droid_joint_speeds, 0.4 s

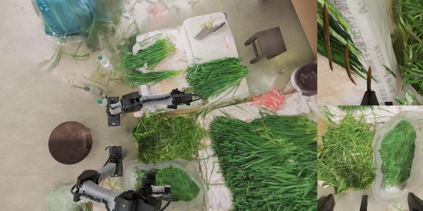R joints -13 78 98 -84 -6 -12, 278 -225 580, 45 -1 -89, -1 -100 0, 93. L joints 4 125 102 -69 -1 15, 413 208 336, -2 1 -100, -18 -98 0, 4. Camera 305 109 1439, 2 7 -100, 100 -7 1

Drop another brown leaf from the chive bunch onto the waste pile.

[0.00, 0.00, 0.00, 0.00, 0.00, 0.00, 0.00, 0.00, 0.00, -0.03, 0.02, 0.00, 0.00, 1.00]
